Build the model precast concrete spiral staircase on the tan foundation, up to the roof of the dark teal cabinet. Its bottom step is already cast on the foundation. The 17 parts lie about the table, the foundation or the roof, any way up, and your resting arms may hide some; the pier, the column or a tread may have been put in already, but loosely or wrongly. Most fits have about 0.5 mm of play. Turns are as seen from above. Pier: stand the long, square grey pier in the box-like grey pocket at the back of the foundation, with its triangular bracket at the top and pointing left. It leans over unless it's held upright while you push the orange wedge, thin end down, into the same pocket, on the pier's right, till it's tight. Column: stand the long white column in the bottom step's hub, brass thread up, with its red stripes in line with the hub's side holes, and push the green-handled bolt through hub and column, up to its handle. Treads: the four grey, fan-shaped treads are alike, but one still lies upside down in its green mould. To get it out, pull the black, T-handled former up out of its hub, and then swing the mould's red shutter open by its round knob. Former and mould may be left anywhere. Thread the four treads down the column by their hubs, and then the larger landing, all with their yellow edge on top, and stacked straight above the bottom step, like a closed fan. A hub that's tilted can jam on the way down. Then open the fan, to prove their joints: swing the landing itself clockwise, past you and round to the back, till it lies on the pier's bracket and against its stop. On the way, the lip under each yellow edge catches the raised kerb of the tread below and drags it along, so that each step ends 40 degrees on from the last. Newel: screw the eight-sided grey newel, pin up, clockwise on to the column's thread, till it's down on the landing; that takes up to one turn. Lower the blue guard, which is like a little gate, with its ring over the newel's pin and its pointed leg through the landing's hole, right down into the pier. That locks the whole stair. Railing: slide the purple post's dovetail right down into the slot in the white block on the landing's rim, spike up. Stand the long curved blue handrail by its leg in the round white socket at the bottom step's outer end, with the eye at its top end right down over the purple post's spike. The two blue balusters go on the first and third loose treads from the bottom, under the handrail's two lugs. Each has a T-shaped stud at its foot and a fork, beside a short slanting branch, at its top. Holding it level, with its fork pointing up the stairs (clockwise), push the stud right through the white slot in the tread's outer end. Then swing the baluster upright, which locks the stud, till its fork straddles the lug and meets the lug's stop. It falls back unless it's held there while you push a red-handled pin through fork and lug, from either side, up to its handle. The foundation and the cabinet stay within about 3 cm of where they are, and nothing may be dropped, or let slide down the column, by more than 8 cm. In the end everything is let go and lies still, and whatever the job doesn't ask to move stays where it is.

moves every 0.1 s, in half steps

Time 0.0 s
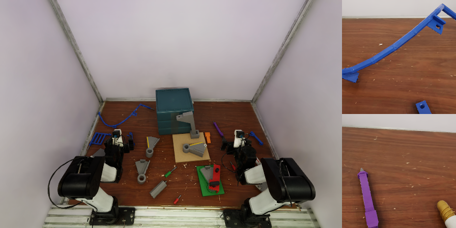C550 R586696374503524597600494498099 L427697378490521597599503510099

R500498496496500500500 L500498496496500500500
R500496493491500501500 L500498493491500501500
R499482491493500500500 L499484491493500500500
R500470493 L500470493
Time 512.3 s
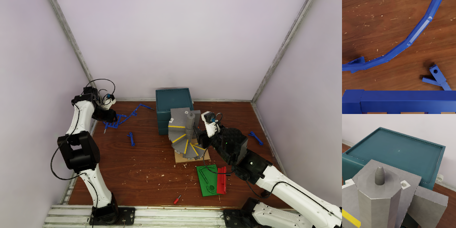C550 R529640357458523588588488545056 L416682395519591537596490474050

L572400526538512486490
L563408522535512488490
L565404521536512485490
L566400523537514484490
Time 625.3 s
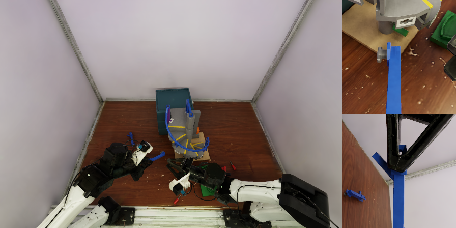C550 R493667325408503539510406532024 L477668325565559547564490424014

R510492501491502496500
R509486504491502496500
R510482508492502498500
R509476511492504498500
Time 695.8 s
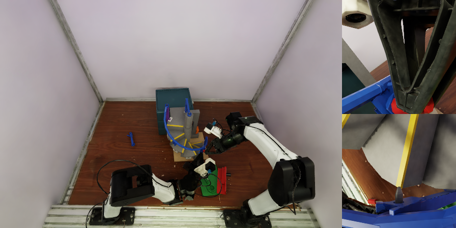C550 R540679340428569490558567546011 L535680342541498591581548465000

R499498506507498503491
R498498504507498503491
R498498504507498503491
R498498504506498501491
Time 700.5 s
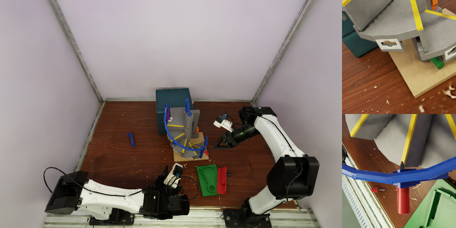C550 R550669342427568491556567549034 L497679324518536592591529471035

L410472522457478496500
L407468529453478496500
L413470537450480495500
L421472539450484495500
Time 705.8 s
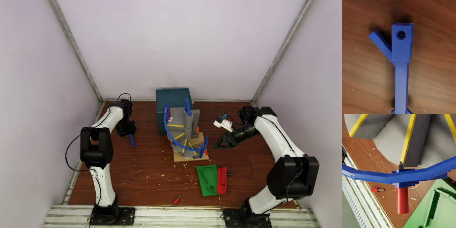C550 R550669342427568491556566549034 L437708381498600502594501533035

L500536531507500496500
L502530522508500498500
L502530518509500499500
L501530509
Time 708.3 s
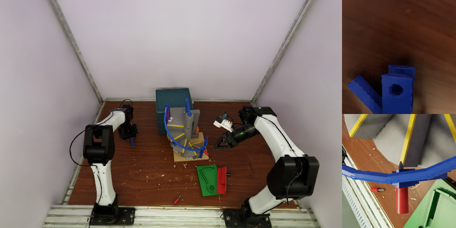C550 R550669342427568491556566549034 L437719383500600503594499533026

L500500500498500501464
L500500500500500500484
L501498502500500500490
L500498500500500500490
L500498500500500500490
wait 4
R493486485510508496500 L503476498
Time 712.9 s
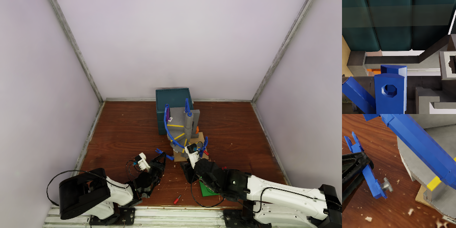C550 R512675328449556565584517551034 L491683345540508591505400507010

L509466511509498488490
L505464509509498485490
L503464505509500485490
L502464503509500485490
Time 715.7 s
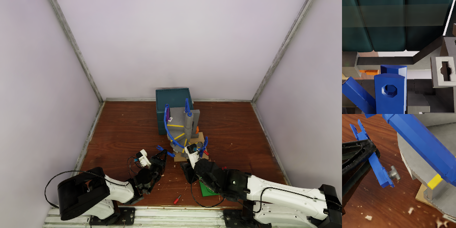C550 R513675328449557565584517551034 L492681348542507590504400506010

L510490520487516501490
L507490515490512499490
L511498503493510500490
L513508494494508501490
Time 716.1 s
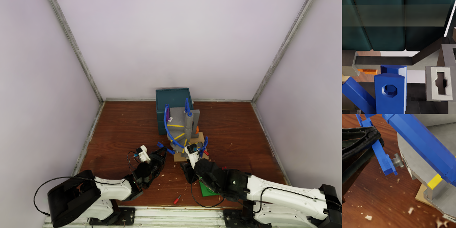C550 R513675328449557565584517551034 L492679351545510588504401509010

L509506495496506500490
L507500496
L505500497
L503498498
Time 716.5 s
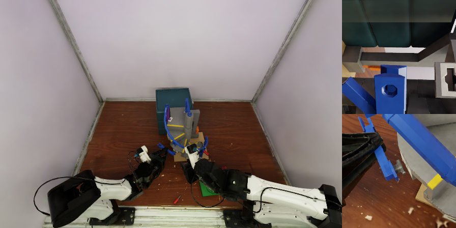C550 R513675328449557565584517551034 L493680350547512587506401511010

L503494501
L503492501
L501492502
L498494501
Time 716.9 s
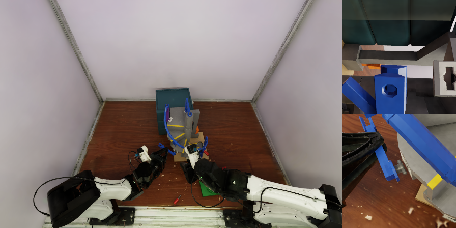C550 R513675328449557565584517551034 L494680350548512587505401511010

hold
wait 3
L501500502
L502498503
L503498505
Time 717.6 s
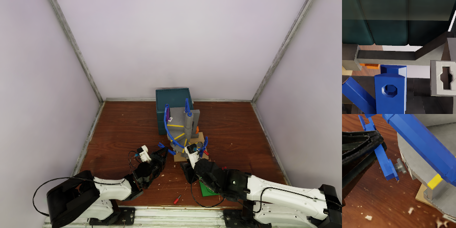C550 R513675328449557565584517551034 L494679350548511587504401511010

L503500505
L501502506
L501504506500500500490
L502504508
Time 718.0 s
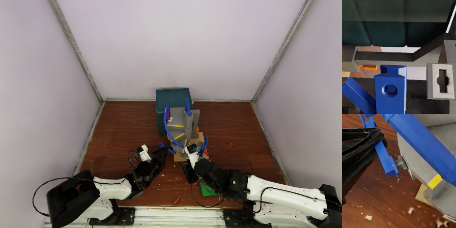C550 R513675328449557565584517551034 L493679351547511587504401511010

L504504507
L505500504
L505498504
L504500502
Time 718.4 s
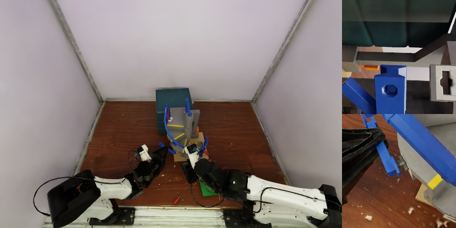C550 R513675328449557565584517551034 L494679351548512587504401511010

L504498502
L504498502
L501496502
L501496502
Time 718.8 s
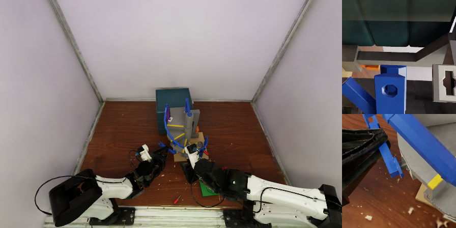C550 R513675328449557565584517551034 L494680351548512587504401511010

L500496500
L500496500
L500496500
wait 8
L501496497502500499491
L501496497
hold
L498496501
L498496501502498496491
L500496504
L504496510
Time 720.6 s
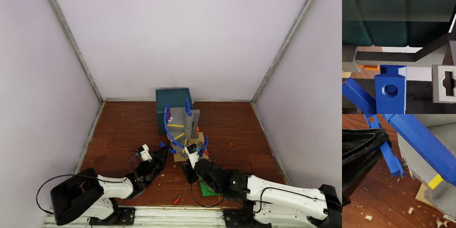C550 R513675328449557565584517551034 L494680352548511587504401510010

L505496511
L507496512
L507496507
L504496507
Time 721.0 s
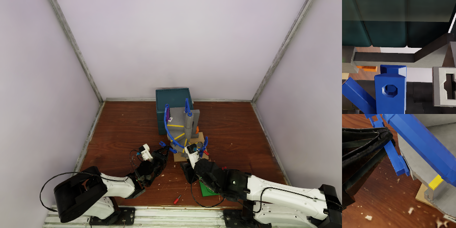C550 R513675328449557565584517551034 L495680352548510587503401510010

L502496503
L504498502498500501491
hold
hold
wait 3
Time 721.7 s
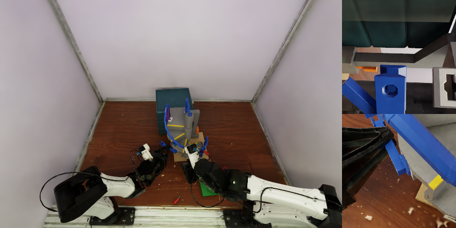C550 R513675328449557565584517551034 L495680353547511587503401510010

hold
hold
L501498502501500506491
L499496503504500510491
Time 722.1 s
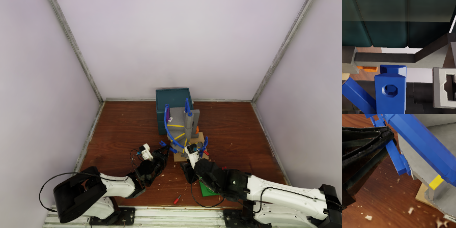C550 R513675328449557565584517551034 L495679353547511587504401510010

L501494502507500512491
L501492502511500514491
L501492502511500514491
L501490502512498516491
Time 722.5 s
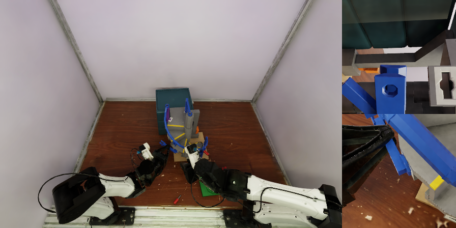C550 R513675328449557565584517551034 L496679353547511587510401507010

L501490502512498516491
L501490502512498516491
L499490503512498516491
L499490503513498513491
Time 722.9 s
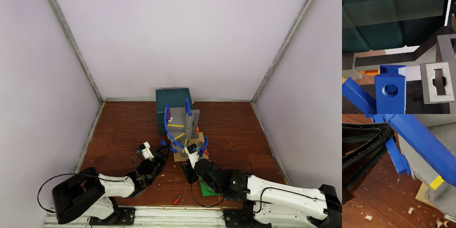C550 R513675328449557565584517551034 L496678353547510588516401502010

L499490503513498513491
L499490503514496515491
L499490503514496515491
L499490503512496516491
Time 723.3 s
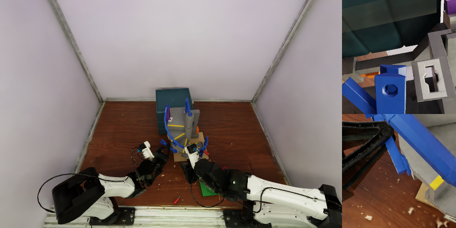C550 R513675328449557565584517551034 L496677352546508588522403497010

L499490503513498513491
L499490503513498513491
L499490503514498515491
L501490502514498515491
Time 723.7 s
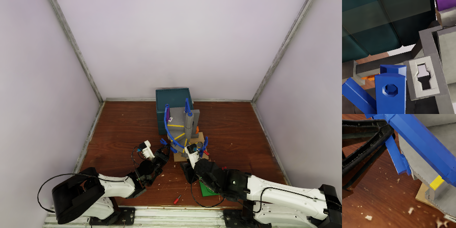C550 R513675328449557565584517551034 L496676352546507588528404493010

L501492502511498514491
L501492502510498513491
L501494502507498507491
L499494503506498506491
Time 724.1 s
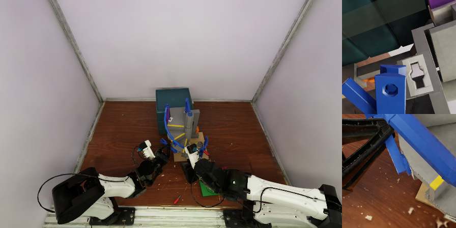C550 R513675328449557565584517551034 L496676352546506589532406490010

L499496503505498504491
L499496503
hold
hold
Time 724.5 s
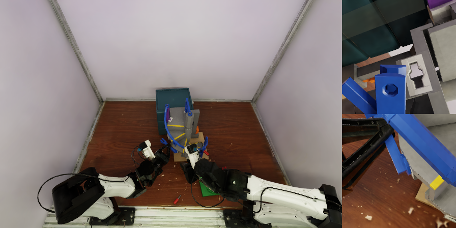C550 R513675328449557565584517551034 L496676352546506589533406489010

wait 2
R506494501505508490500 L497494495504498502514
R513490502512514478500 L494492490502496503510
R511480498519520470500 L497490488502500503508
R515480498524524462500 L499502487501502506500
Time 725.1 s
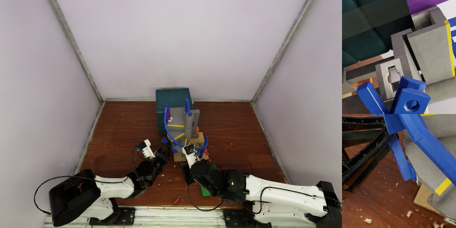C550 R510671326454556569586508550034 L496672352545503589531406487020

R517476497527528460500 L501518490502510515500
R520472497529530456500 L502518492505518520500
R518468498532530457500 L502518492508524525500
R518464498534530456500 L504520488510530527500
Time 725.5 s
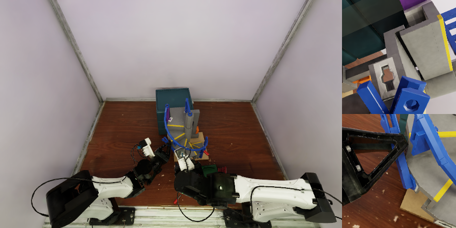C550 R507664323469552579590488542034 L497671352550503586535408482020

R518470498530526461500 L502522485512532528500
R516472499527522464500 L501522483514532527500
R517482501521516473500 L502524480514532527500
R513490502515512479500 L503530477512534528500
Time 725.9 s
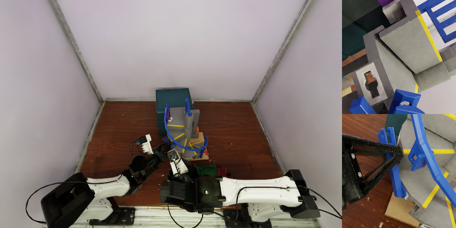C550 R505659322481547586591475534034 L497669352561500579539413471020

R515498502511510484500 L501532476512532528500
R515502505510508487500 L500532477512532528500
R517506504509506488500 L500532477514532527500
R515508505507504489500 L498532478516532526500
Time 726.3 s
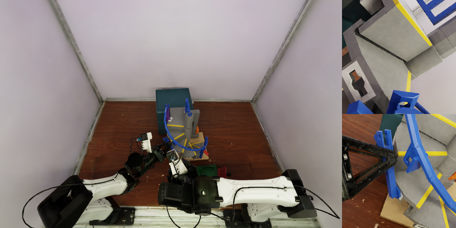C550 R505658322484546587591472532034 L498669350572500570541419458020

R515508505507504489500 L497532476516532526500
R514508503505504490500 L495530477517530525500
R512508504505504490500 L495530480516530523504
R508508502503502493500 L493528481518528522500
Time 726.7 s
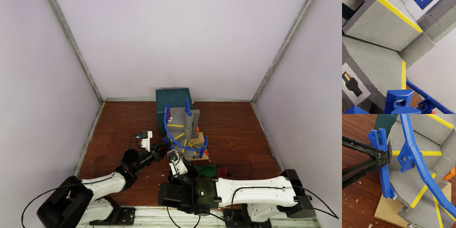C550 R506658322486544588590469530034 L496669349579500561541427446022

R506506501 L496526482519530519500
R503504501 L501526478519532519500
R503504501 L502526480519534519500
R502504499 L502524480519534516500
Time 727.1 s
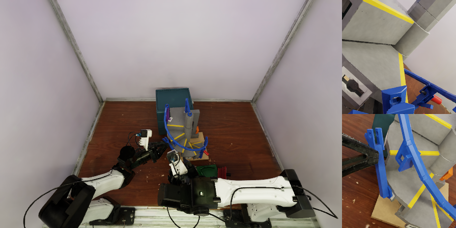C550 R507658322487544589590468529034 L495670349586500551539435435023

L500522481519534516500
L500524481519534516500
L498522482520532514500
L498524485520530514500
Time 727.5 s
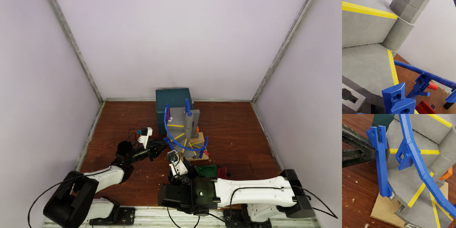C550 R507659322487544589590467529034 L494669349592500539533445423023

L497526488522522512500
L496522490524516513500
L499518491529510513494
L500518496531506512494
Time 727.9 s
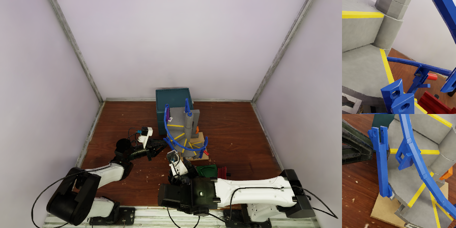C550 R507659322487544589590467529034 L494669348594498533529458414019

L501520497531504512492
L500520500529502513495
L500518500529502513493
L500518500529502513500
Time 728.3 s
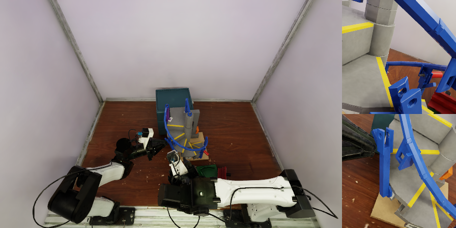C550 R507659322487544589590467529034 L494668349595496532530474408010

L501520502529502513500
L501522502529500513500
L506526501526500512491
L507528500523502511491
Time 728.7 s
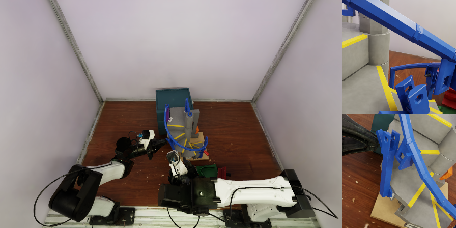C550 R507659322487544589590467529034 L495667349595495531530491405000

L506524499513504513500
L503516501506506513500
L501504497496508512500
L500500493489510509500
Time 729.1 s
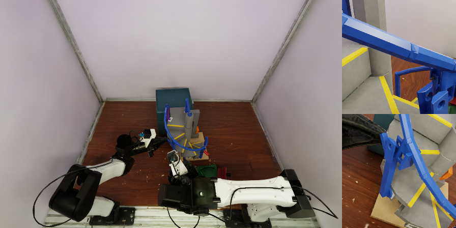C550 R507659322487544589590467529034 L496663351596495529529501404000

L501508490485508509500
L503518489484506508500
L504524488482504509500
L506524487484504508500
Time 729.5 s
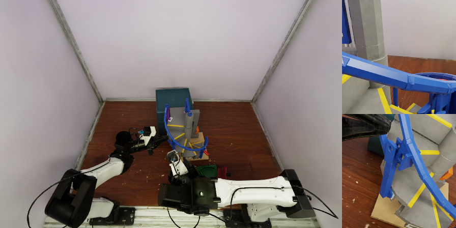C550 R507658322487544589590468529034 L496660350596496527527500404000

L505520490488504507500
L507520489490504506500
L509522485490506506500
L512522481491506505500
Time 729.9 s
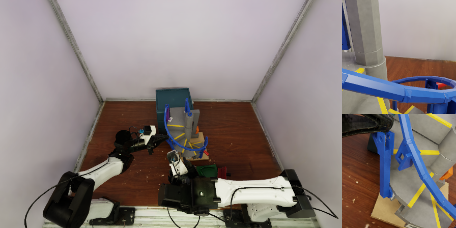C550 R507659322487544589590468529034 L496658350596496526526501404000

L510522482491506505500
L508524486490504506500
L505526490489502505500
L505528492489502505500
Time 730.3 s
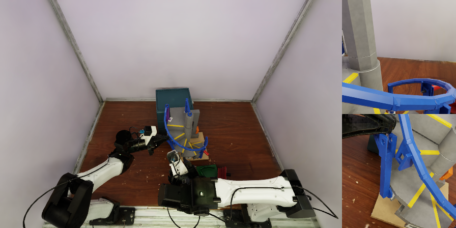C550 R507659322487544589590468529034 L497657348597496525525501403000

L505530492489502505500
L503530493489502505500
L503530493489502505500
L503530493489502505500
L501528494490502504500
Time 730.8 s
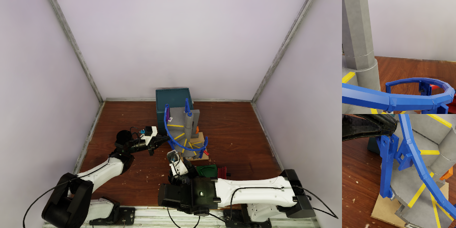C550 R507659322487544589590468529034 L498658348597496524524500403000

L500526496491502505500
L501522497493500504500
L500514500
L500514500
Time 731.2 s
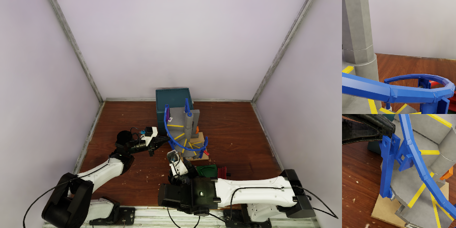C550 R507659322487544589590468529034 L497659348597498525525499403000

L499512498
L499512498
L499512498
L502510499
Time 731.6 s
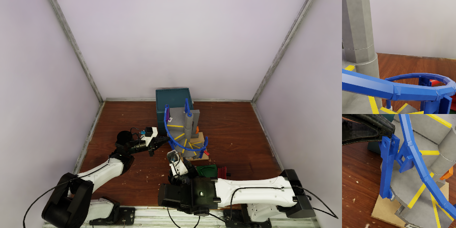C550 R507659322487544589590468529034 L497659348597498525525499403000

L502510499
L500510500
L501510497
L501508497
L502508496
L505506492
L507504489498502501500
L509502485
L509504488
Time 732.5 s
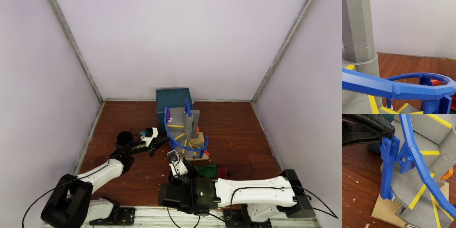C550 R507659322487544589590468529034 L498659347597498526526500403000

L507504489
L506504491
L506504491
L506504491
L506504491
L506504491
L506504491
L500508496
L494510499500504500500
L491514501
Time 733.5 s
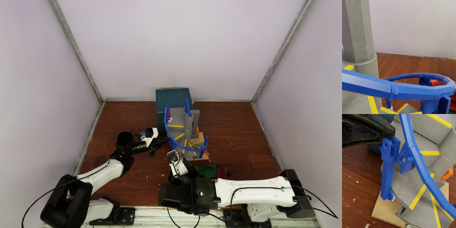C550 R507659322487544589590468529034 L498660347596498526526500404000

L487518506
L487520506
L487522506
L489520505498504501500
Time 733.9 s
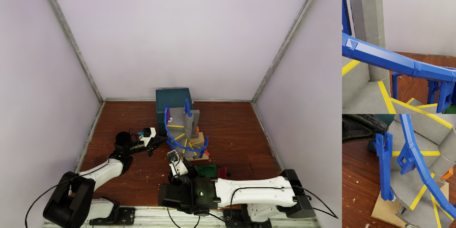C550 R507659322487544589590468529034 L495662350596498528528500404000

L491516501
L492514498500506500500
L492514498500506500500
L497510495500508500500
